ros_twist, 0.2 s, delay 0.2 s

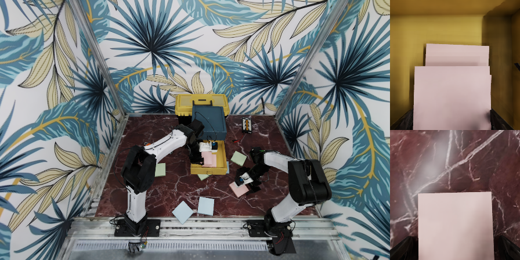R 198 -212 15, -22 41 -89, 88 47 -1, 93. L 312 8 115, -1 -44 -90, -100 2 0, 76. Camera -131 63 877, 64 -2 -77, 0 -100 2

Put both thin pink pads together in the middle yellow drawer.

right_twist: {linear: {x: 0.000, y: 0.000, z: 0.000}, angular: {x: 0.00, y: 0.00, z: 0.00}}
right_gripper: {position: 0.094}
left_twist: {linear: {x: 0.001, y: 0.003, z: 0.002}, angular: {x: 0.00, y: 0.00, z: 0.00}}
left_gripper: {position: 0.066}
